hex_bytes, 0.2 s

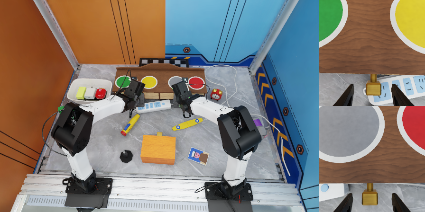R 108 818 559, 3 77 64, 100 0 -4, 55. L -136 819 567, 1 78 63, 100 0 -1, 55. Camera 905, -1 84 54, 100 2 0

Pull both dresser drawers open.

7FC7FC82D8008008006D87FB8048288008008006E2
